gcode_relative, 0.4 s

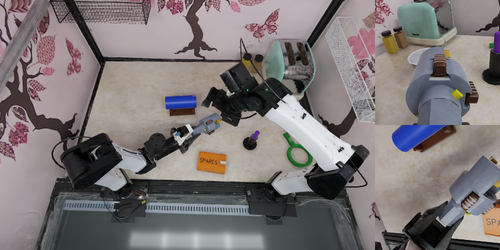R 240 -53 273, 29 45 -84, -30 -80 -53, 94. L 216 12 144, 56 -82 -10, -82 -54 -16, 34. Camera -130 20 875, 46 3 -89, 3 -100 -2

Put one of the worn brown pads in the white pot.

T1 G91 G1 X1.2 Y3.5 Z-8.6 A-5.9 B8.8 C-13.0 S93.8
T2 G91 G1 X0.1 Y0.0 Z0.1 A0.0 B0.1 C0.0 S0.0
